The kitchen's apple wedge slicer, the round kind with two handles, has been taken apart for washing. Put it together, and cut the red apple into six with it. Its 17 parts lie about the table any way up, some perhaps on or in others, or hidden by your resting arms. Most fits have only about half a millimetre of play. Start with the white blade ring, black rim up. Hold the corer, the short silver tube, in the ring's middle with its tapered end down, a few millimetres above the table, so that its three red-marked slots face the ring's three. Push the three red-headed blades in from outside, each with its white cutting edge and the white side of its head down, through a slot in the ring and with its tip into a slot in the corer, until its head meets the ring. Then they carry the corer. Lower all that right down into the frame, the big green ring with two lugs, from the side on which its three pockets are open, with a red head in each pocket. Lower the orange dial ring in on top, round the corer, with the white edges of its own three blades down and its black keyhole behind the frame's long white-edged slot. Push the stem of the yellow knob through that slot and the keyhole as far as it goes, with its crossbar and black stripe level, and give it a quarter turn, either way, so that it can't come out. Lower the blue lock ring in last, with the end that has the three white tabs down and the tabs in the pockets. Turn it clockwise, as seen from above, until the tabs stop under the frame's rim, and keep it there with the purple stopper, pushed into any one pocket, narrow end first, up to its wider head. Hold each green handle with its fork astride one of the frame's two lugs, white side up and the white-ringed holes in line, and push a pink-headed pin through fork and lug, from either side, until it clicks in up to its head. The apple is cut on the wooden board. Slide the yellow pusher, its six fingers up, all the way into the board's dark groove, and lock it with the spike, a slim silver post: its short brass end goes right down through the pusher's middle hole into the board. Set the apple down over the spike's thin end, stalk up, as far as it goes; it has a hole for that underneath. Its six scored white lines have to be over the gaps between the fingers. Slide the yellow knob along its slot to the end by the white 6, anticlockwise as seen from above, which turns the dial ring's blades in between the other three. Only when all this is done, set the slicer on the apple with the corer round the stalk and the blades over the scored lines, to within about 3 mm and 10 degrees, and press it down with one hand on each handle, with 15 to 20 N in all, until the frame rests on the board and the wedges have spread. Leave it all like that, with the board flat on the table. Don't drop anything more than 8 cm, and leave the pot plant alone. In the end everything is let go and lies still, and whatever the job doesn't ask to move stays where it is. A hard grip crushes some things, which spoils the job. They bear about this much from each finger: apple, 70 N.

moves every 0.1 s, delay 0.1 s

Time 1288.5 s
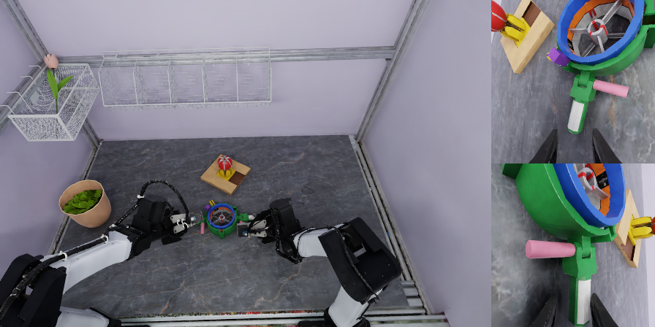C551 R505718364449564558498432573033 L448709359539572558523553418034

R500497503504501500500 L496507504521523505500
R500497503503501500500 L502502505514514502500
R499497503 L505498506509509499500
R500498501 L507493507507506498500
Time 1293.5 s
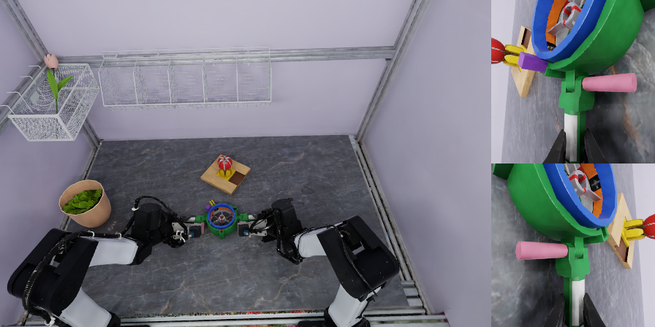C551 R505717366446560559500429571018 L449717364550560563504571429018

R502495496497501498490 L500495495497500501490
R503490492495500497490 L498490491494500502490
R504477496494500497490 L498477496493501502490
R505465501496501497490 L498465503494501502490
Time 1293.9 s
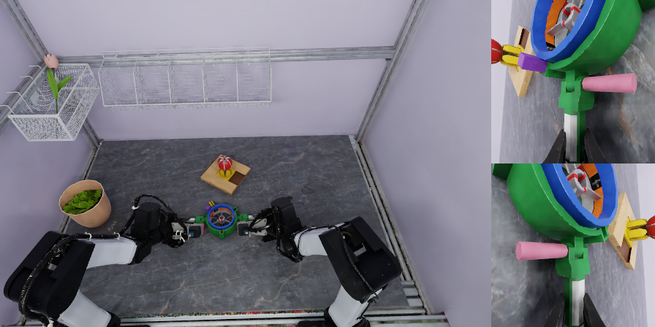C551 R505717365446563556498433574018 L449716363550563560503568427018

R505451515 L500453517498501501490
R504441525503502500490 L500443526
R503436530505502501490 L500440532504501498490
R503435530506502502490 L501439532504501498490
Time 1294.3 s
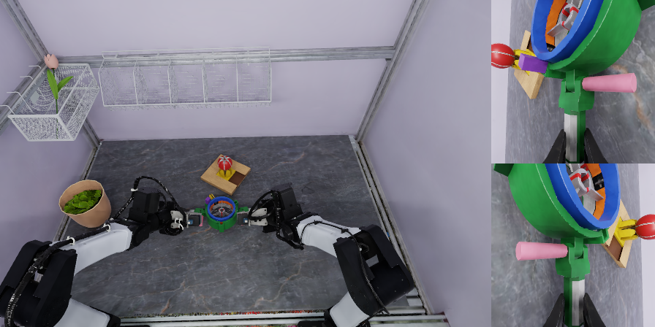C551 R506706369449567553497437577018 L450705368549567556500564423018

R502439533506502502490 L502443535505502497490
R502443536507502502490 L504447540505502497490
R502454542507502502490 L505459545505503497490
R501468545506501502490 L504470548504503497490
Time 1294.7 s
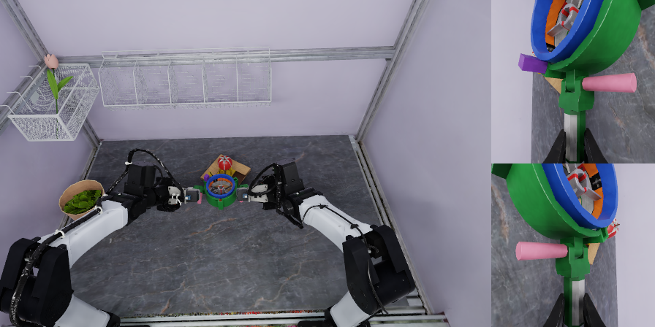C551 R506691378449565556499434575018 L450690378550565558500567425018

R500480545505501501490 L503480548503503498490
R500483545505501502490 L503484548503503497490
R500482545505501502490 L503484548504502497490
R500480546506501502490 L503483548504502497490
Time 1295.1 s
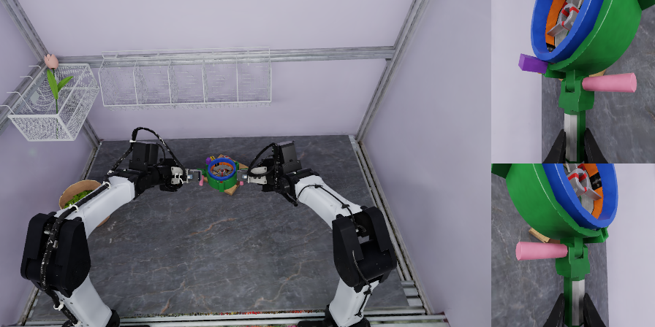C551 R506687394451565557501434576018 L451687395551565556499566425018

R500478548507501502490 L503481550505502497490
R499477549508501503490 L503481551505502497490
R499482542508500503490 L502485544506502497490
R498488534507500502490 L502490537506502497490
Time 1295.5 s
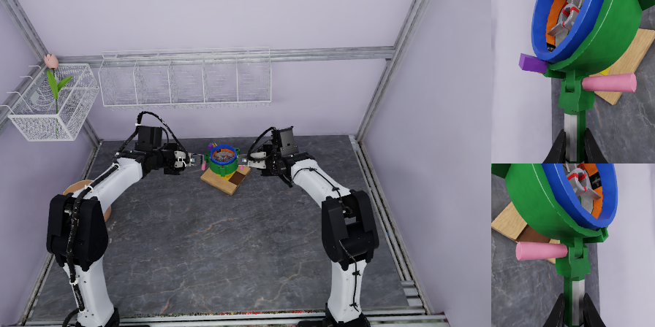C551 R507687409452565559503434575018 L451687410552564556498567426018

R498494520506500502490 L502496522505501497490
R498497513506499502490 L501499514505501497490
R498491509507499502490 L501493509505500497490
R498486508508499503490 L501488509506500497490
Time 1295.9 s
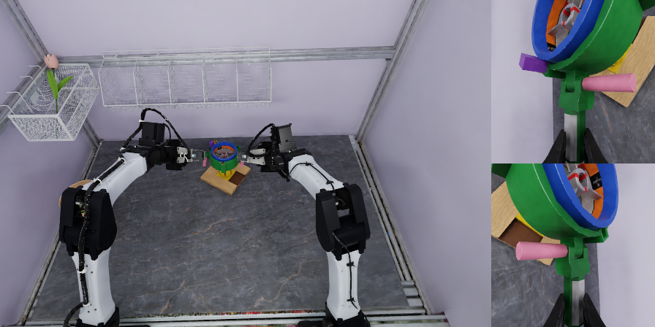C551 R507691413453566559503435576018 L451690416552565555497566425018

R498485508508500503490 L501487509506500497490
R498485508508500503490 L501487509506500497490
R498485508508500503490 L501487509506500497490
R498485507507500502490 L501487509506500497490
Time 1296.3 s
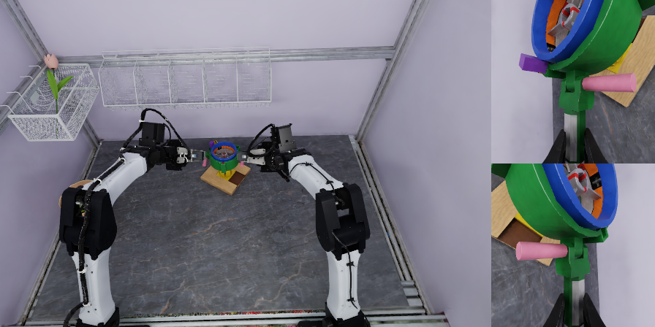C551 R507691414452565559503434575018 L451690416552565556497566425018

R498486506507500502490 L502488508506500497490
R499487505505500502490 L502490506504501497490
R500489503504500501490 L503493503503501498490
R500491502 L503495501
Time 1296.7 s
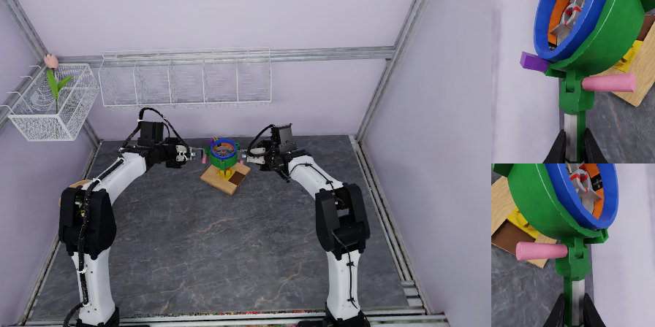C551 R506689415451562562504431572018 L451688418553562559498570428018

R500492500 L503496500
R500494499 L503498499
R500494499 L503498499
R500494499 L503498499
R500494499 L502498499
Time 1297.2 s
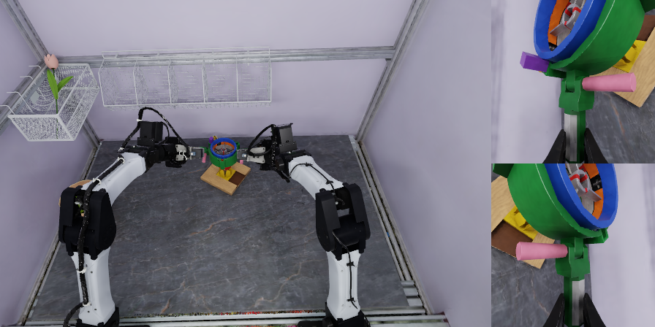C551 R506689416451561562504430572018 L451688418553561559499570429018

R500495499 L501498499
R500497499
hold
hold
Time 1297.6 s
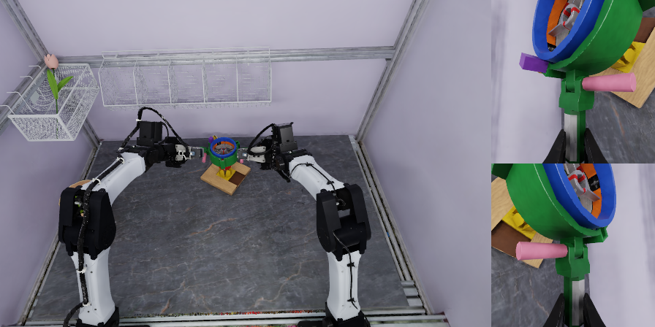C551 R507687416451560563505430571018 L451688418554560559499570429018

hold
R499503499 L499502500
R499506500 L498505501
R499507500 L498506501
R499509500 L498510500
R499512500 L498513500
R499512500 L498514500
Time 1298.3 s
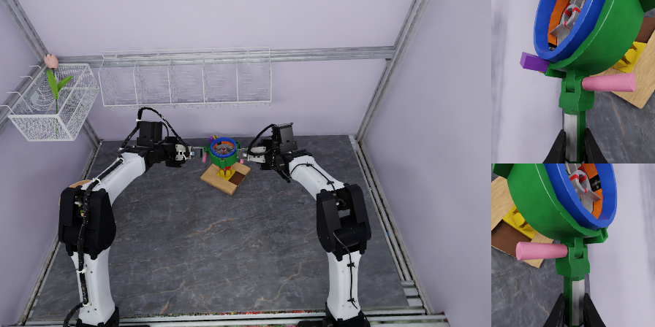C551 R507688415451560563505430571018 L451688418554560559499571429018

R499513501 L498514500
R499514502 L497516501
R499514502 L497515501
R499513502 L497514500
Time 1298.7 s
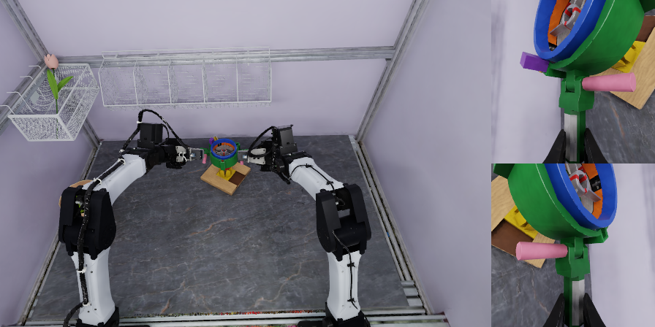C551 R507689415451560563505430571018 L451689418555559559499571430018

R499511502 L498512500
R499510502 L497512500
R499510502 L497512500
R499510502 L497512500
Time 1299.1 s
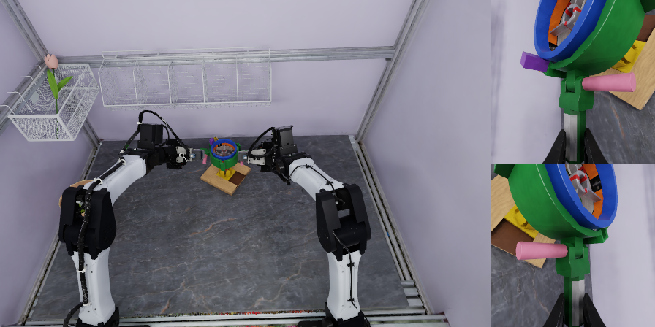C551 R507690415451560563505429571018 L451690418555559559499571430018

R499510502 L498511499
R499509502 L498509499
R498508502 L497506499
R498507502 L497505500
